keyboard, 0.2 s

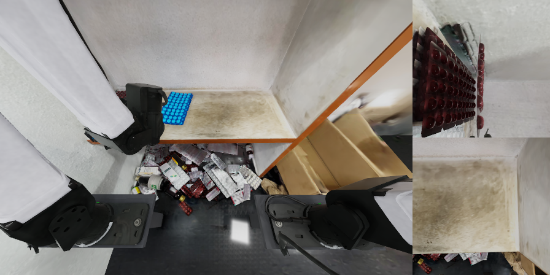R 177 -2 279, 2 87 49, 100 -1 -1, 43. L -278 257 305, -78 16 61, -7 -98 17, 4. Camera 688, -1 81 58, 100 1 0

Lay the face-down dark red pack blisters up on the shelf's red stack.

R> x1 L> x4
